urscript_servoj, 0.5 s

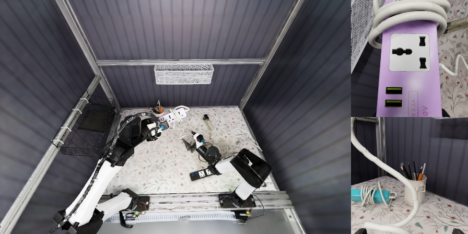R joints 37 99 24 81 -3 -3, 331 -39 190, 76 64 11, 64 -76 4, 76. L joints -29 64 81 -40 5 51, 293 126 396, 76 -53 -38, -61 -37 -70, 49. Camera -86 49 912, 63 -1 -78, -2 -100 -1
servoj([0.6454, 1.7331, 0.4223, 1.4213, -0.0563, -0.0454]) # right
rq_move(49) # right
servoj([-0.5101, 1.1155, 1.4144, -0.6897, 0.0923, 0.8956]) # left
rq_move(123) # left

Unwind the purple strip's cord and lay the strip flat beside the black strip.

servoj([0.6254, 1.8783, 0.6512, 1.3466, -0.0967, -0.0600]) # right
rq_move(66) # right
servoj([-0.5101, 1.1155, 1.4144, -0.6895, 0.0912, 0.8956]) # left
rq_move(229) # left
